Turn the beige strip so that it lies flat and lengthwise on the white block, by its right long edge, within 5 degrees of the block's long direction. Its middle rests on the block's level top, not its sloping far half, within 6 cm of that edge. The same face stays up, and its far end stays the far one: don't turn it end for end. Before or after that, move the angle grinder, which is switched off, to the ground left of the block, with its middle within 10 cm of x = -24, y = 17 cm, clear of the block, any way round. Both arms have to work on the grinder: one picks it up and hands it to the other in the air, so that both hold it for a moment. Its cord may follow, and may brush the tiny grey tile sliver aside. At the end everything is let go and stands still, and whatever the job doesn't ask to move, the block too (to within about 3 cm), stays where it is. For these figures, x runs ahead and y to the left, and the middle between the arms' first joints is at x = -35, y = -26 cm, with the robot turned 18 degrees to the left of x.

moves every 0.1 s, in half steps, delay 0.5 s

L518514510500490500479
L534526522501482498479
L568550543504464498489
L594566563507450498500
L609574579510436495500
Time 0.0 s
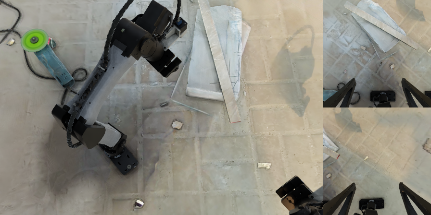C570 R593689257539587530563499422094 L506693360534590528566499424093

L611572588515428492500
L609568591518422489500
L609564591519420490500
L609558591520420489500
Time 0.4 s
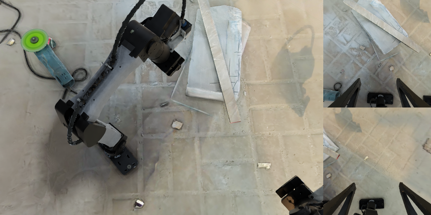C570 R593689257539587530563499422094 L513700362528591530572500431073

L612550591522422487500
L605548586522422487500
L602552580520424489500
L581550565517432493500
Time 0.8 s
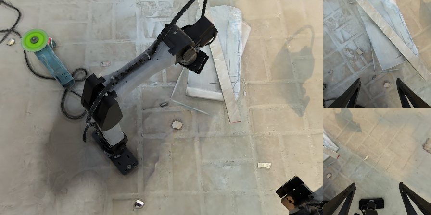C570 R593689257539587530563499422094 L530717372514591538590505456073

L559548548513442500500
L519528524507460504500
L491508508506474505500
L471498494502486510500
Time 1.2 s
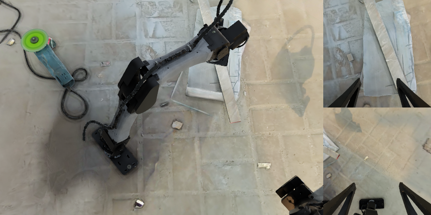C570 R593689257539587530563499422094 L551728386502588548599503490073

L479492497503492508500
L484490497505494507500
L487490500506496505500
L490490499505496504500
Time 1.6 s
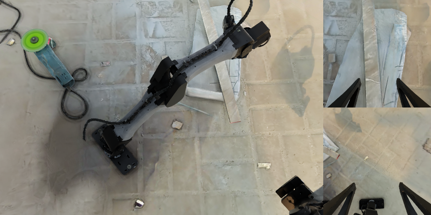C570 R593689257539587530563499422094 L560735392494586551599500512073

L490490499505498504500
L491490498505498504500
L491490498505498504500
L493490499505498504500
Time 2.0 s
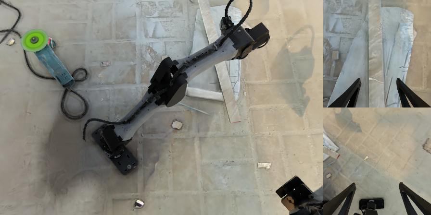C570 R593689257539587530563499422094 L559735392492586550599501514073

L493490499505498504500
L493488499505498504500
L493490499505498504500
L493488499505498504500
L493488499505498504500
L493488499505498504500
L493488499505498504500
L493488499505498504500
L494488500
L497492500
L498494499
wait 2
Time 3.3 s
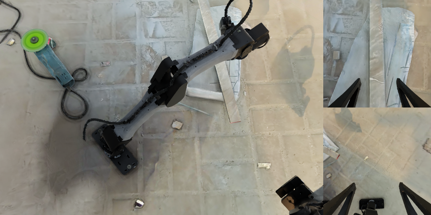C570 R593689257539587530563499422094 L558735392490586551599503515073

hold
L496518510
L494540519
L493550523
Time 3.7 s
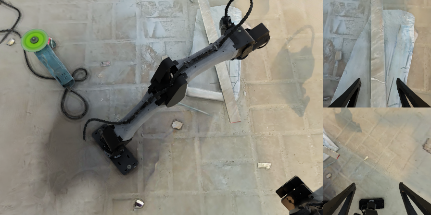C570 R593689257539587530563499422094 L558735392489585552599503515073

L499540523
L502516525505502491500
L503506524505502491500
L501502520504502493500
L501506520504500493500
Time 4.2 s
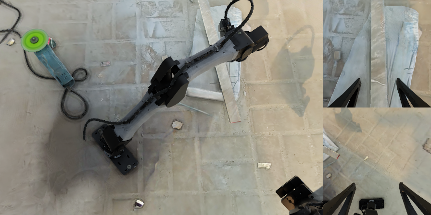C570 R593689257539587530563499422094 L557742391486585550599507515073

L500506518502500494500
L500506518502500494500
L500506518
L500506518
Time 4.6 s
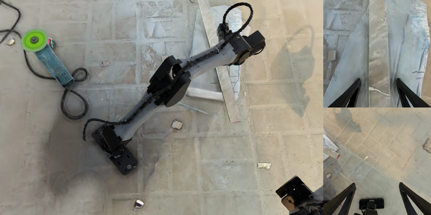C570 R593689257539587530563499422094 L557745392487585551599506515073

L500506518
L500506518
L500506518
L501504517
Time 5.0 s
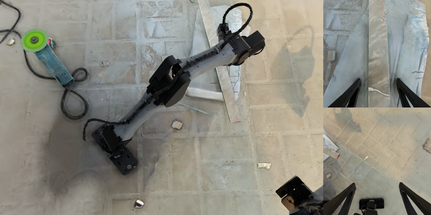C570 R593689257539587530563499422094 L557745392488585551599505515073

L500504516
L496506510
L496506505
L495506503
L495506503
L495506503
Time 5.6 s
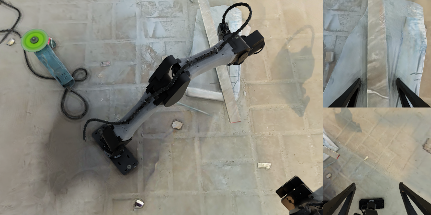C570 R593689257539587530563499422094 L558745394490584553599503515072

L496504502
L496504502
L497504500499500502460
L497504500499500502460
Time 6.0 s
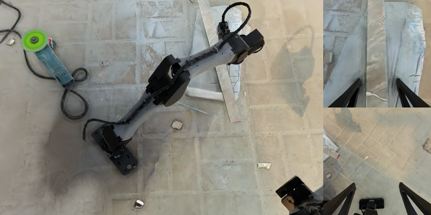C570 R593689257539587530563499422094 L558745394490584553599502515072

L497504500497500500460
L499504502498502499461
L500504500498502499461
L500504500498502499461
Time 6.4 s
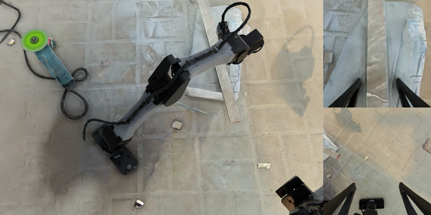C570 R593689257539587530563499422094 L558745394490584553599502515053

L503458503505500497490
L505414504512500492490
L513388498513504491490
L524366497513508488490
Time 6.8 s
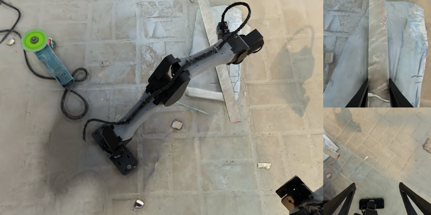C570 R593689257539587530563499422094 L557745394489584553599503515040

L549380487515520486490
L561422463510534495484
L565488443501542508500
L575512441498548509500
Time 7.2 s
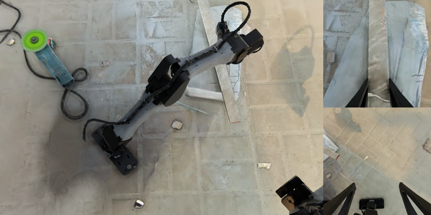C570 R593689257539587530563499422094 L557743394489585552599504515040

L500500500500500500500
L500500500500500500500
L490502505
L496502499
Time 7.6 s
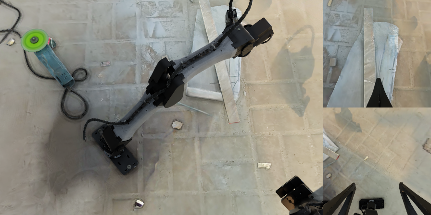C570 R593689257539587530563499422094 L564727394500581559600495507000

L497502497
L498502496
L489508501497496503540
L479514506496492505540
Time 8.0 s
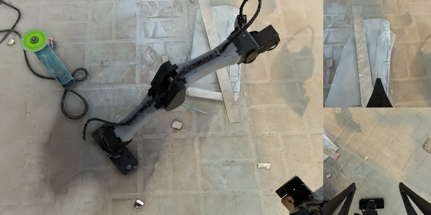C570 R593689257539587530563499422094 L568727390504580559600496498000

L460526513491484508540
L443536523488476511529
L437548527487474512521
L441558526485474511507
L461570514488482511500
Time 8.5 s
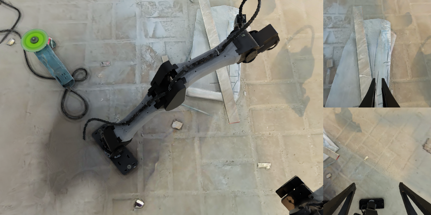C570 R593689257539587530563499422094 L568727390504581559600497498039

L476580503489488509500
L488584495491494508500
L498570499496496502500
L506546502
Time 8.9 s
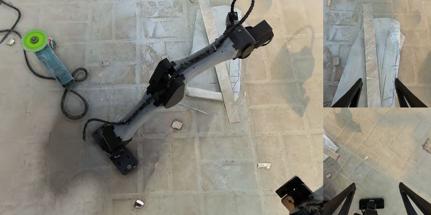C570 R593689257539587530563499422094 L560729394496583556600499509067

L509528505501498493500
L510514506502498491500
L507512504501498493500
L506506502501498496500
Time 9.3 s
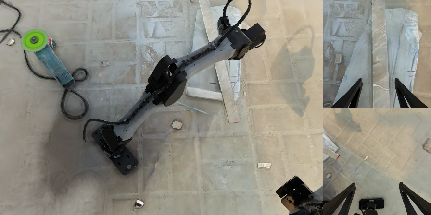C570 R593689257539587530563499422094 L555741394487585551599507513067

L506510502
L506510502
L506510502
L506510502
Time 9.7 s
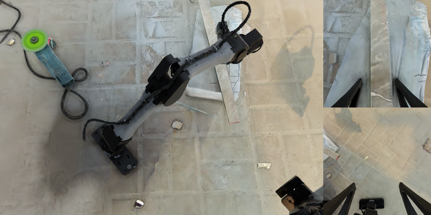C570 R593689257539587530563499422094 L556745394488585552599506513067

L506510502
L506508502
L506510502
L506508502
L506510502
L506510502501498496460
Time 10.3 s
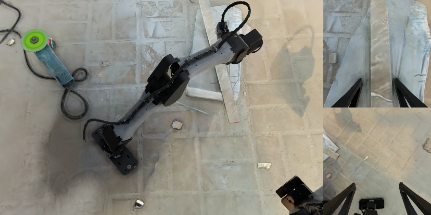C570 R593689257539587530563499422094 L556745394488585552599506513067

L506510502501498496460
L500508500498498499460
L497508497497498500461
L497508497497498500461
L497508497497498500461
L497508497
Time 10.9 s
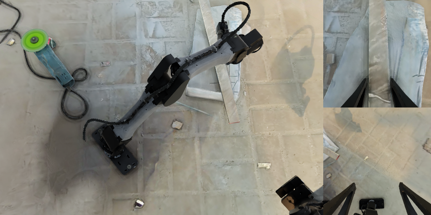C570 R593689257539587530563499422094 L557745394490584553599504513040

L497508497
L497508497
L497508497
L497506497
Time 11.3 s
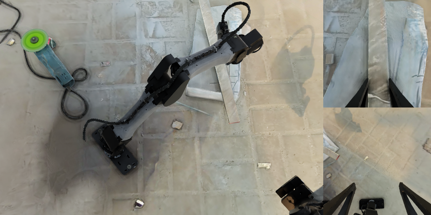C570 R593689257539587530563499422094 L557745394490584553599504513040

L497506497
L497506497
L497506497
L497506497
L497506497
L497506497
L497506497
L497506497
L497506497
L498506499
L498506499
L497506497
L497506497
L498506499
L500488500501498498490
L502468504504498498490
L503442505507500495490
L506418508511500494490
L523404504514510493490
L541394504518518492490
L565408495518528492490
L576428486518536494490
L586450471514542499490
L591462465514546499490
L576472479514538496490
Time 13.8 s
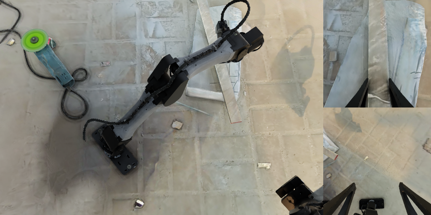C570 R593689257539587530563499422094 L557740393491586551599502514040

L555478495515530495490
L536482510517520493490
L525484517517516493490
L522478517515512492490
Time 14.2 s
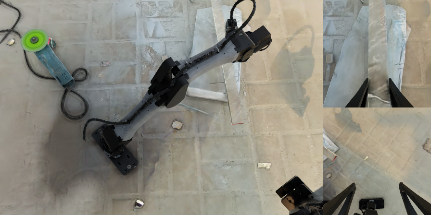C570 R593689257539587530563499422094 L566739389498586551600502500040

L522484514512512492490
L518498510508514497490
L513514506504514501490
L513514506503514503490
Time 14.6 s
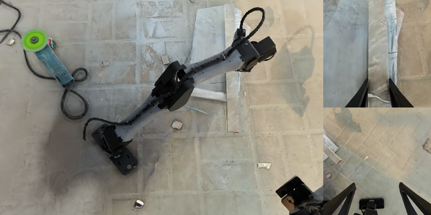C570 R593689257539587530563499422094 L569745385500587550600505491040

L513512506503514503490
L513512506502514504490
L513512506502514504490
L513512506502514504490
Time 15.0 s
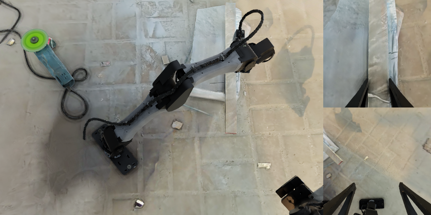C570 R593689257539587530563499422094 L569745385502586551600503491040

L513512506502514504490
L513512506502514504490
L513512506502514504490
L513512506502514504490
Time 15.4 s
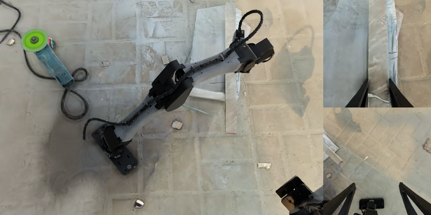C570 R593689257539587530563499422094 L569745385502586551600503491040

L518484513508514499490
L524456521514514493490
L524438524515514492490
L527418526519514490490
L527418526519514490490
L527416526519510487490
L524430524518506489490
L521442521518504489490
L518454519515504492490
L517464517514504493490
L513478516512504495490
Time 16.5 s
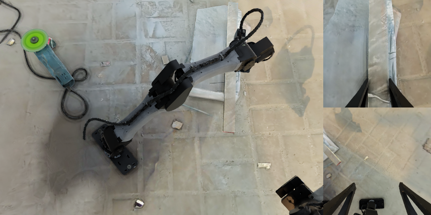C570 R593689257539587530563499422094 L570744386504586551599503487040

L511490515511504496490
L509498511508504499490
L505514504502506501490
L503514505
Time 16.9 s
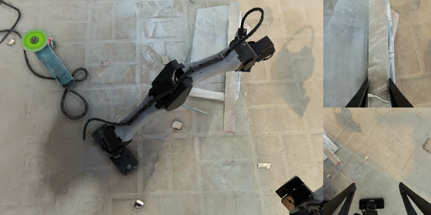C570 R593689257539587530563499422094 L570744386505586550599503486040

L505512507
L506512505
L506512505
L506512505
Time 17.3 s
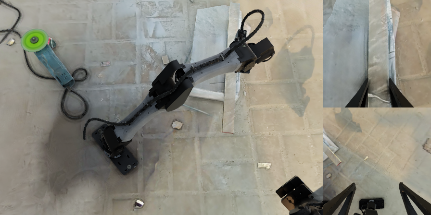C570 R593689257539587530563499422094 L570745385504586551599504486040

L505512507
L505512507
L505512507
L507488504506504500540
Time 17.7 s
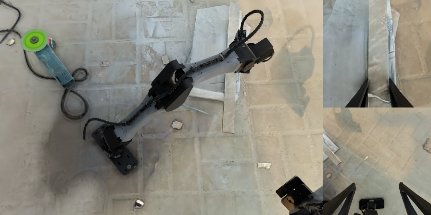C570 R593689257539587530563499422094 L570745385504586551599503486040

L509464502510504498540
L503448500510504498540
L508432497508504494514
L499396489507504492509
L487362484505504491500
L453346481504500493500
L419342478501496496500
L371370484498488496500
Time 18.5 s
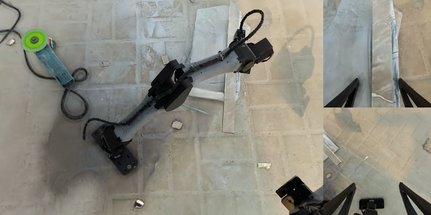C570 R593689257539587530563499422094 L568745386502586552599506487086

L335410492496480499500
L314454498492476501500
L326470506494476495500
L340472507498478490500
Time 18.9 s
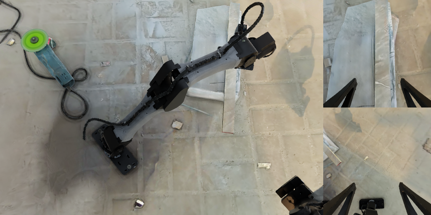C570 R593689257539587530563499422094 L565731384503586551599504487089

L349468510502480489500
L352460512503482487500
L351460514505484488500
L349464512504484493500
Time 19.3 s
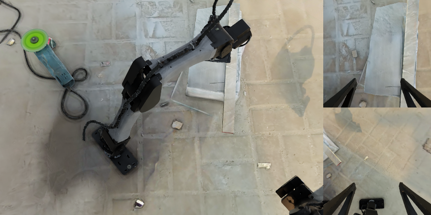C570 R593689257539587530563499422094 L539724383495589545600507499089

L349468510502486494500
L349472510501488496500
L346474510501490496500
L346476510501492496500
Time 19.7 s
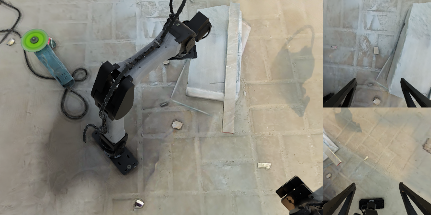C570 R593689257539587530563499422094 L506724384489592539598504518089

L349476510501494498500
L350482511501496498500
L352488509501498498500
L350498511500498500500
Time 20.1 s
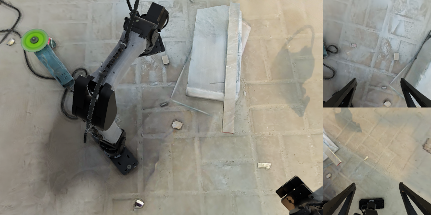C570 R593689257539587530563499422094 L478723385486593533594502535089

L352508515500498500500
L354524522499498502500
L352526528503498503500
L349524534506498505500
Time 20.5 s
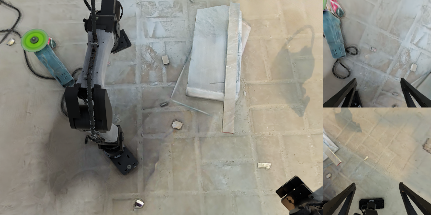C570 R593689257539587530563499422094 L450723385484595528587500549089

L345524535508498507500
L364518535508500509500
L383512534508502509500
L430492532508506509500
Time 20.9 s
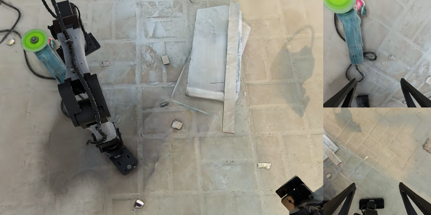C570 R593689257539587530563499422094 L425731383485597519580501560089

L463476531511510509500
L484470528511510509500
L492470525509510508500
L490470523508510509500
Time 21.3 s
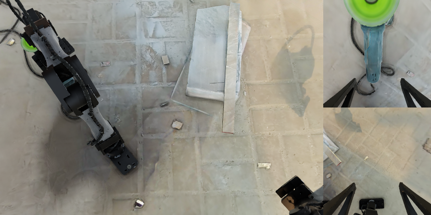C570 R593689257539587530563499422094 L402740383484598515575502567089

L490470523508508509500
L490470523508508509500
L490470523508508509500
L492470522508508509500
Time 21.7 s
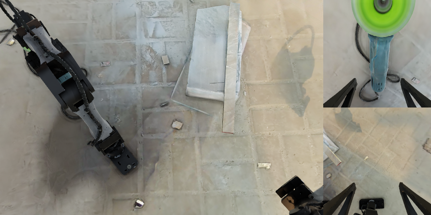C570 R593689257539587530563499422094 L399741385484597516575501567089

L492470522508508509500
L492470522508508509500
L490470521508508509500
L490470521508508509500
L491472519506506508500
L493474518506506508500
L494474516506506505500
L494476513506506505500
L494476513505506507500
L495478515505506507500
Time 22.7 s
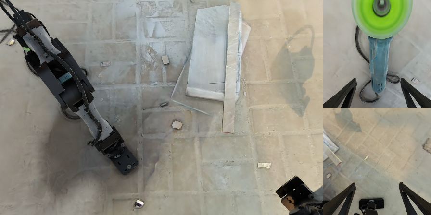C570 R593689257539587530563499422094 L398741385484597517575501566089

L495478515506506505500
L495478515506506505500
L495478515506506505500
L495478515505506507500
L495478515505504507500
L495480512505504504500
L495482509505502504500
L495482509505502504500
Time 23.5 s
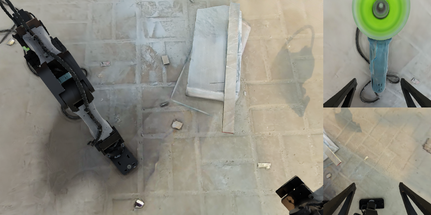C570 R593689257539587530563499422094 L398740386483597517576501565089

L498484509505504504500
L498484509505504504500
L491498516505504504500
L482512524505504504500
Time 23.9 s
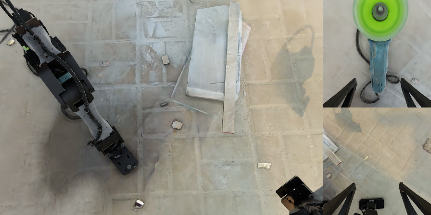C570 R593689257539587530563499422094 L398740386483597518576502565089

L471538533505504504500
L462564541503504505500
L462576541503504505500
L463576537506504505500
L470568529505502504500
L475564523
